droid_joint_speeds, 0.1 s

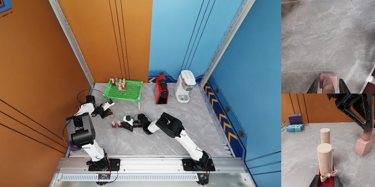R joints 53 145 75 62 -36 -3, 270 221 30, 0 99 -12, 100 -1 -2, 22. L joints 18 99 63 -40 38 68, 360 315 79, 36 -52 -77, -82 -57 0, 30. Camera -124 66 892, 64 0 -77, 0 -100 -1

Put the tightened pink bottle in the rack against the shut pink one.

[0.00, 0.00, 0.00, 0.00, 0.00, 0.00, 1.00, 0.01, 0.03, 0.03, -0.05, 0.03, 0.05, 0.75]
